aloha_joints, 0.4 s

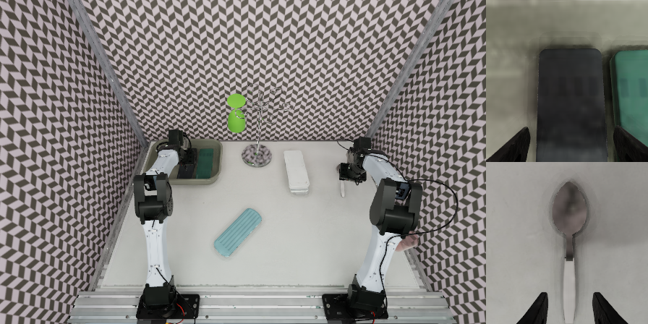R joints -11 123 98 -47 0 0, 480 -396 58, 31 -7 -95, -19 -98 1, 43. L joints 3 137 114 -32 1 3, 600 332 46, 56 0 -83, 0 -100 1, 78. Camera -117 57 897, 63 0 -77, 0 -100 0
[0.050, 2.396, 1.996, -0.566, 0.026, 0.044, 0.84, -0.184, 2.148, 1.716, -0.816, 0.006, 0.002, 0.46]

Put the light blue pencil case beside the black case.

[0.001, 2.126, 1.762, -0.608, 0.051, 0.078, 0.83, -0.184, 2.148, 1.716, -0.816, 0.006, 0.002, 0.45]
